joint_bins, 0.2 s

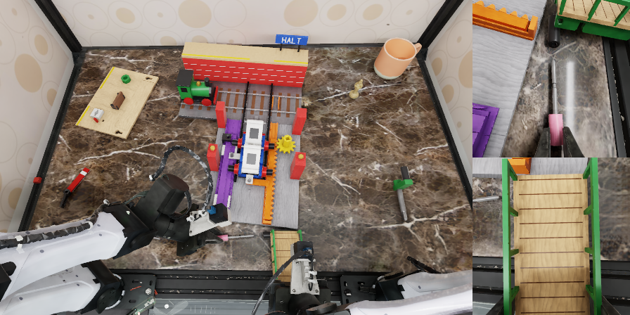R joints 107 80 40 -49 27 108, 14 -90 46, 42 12 -90, 1 -99 -13, 67. L joints -41 76 17 0 36 29, 118 71 19, -7 -71 -70, -98 -9 19, 12. Camera -3 5 702, 43 3 -90, 1 -100 -3

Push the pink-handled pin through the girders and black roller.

127 129 126 131 128 128 71 129 128 128 127 128 129 0
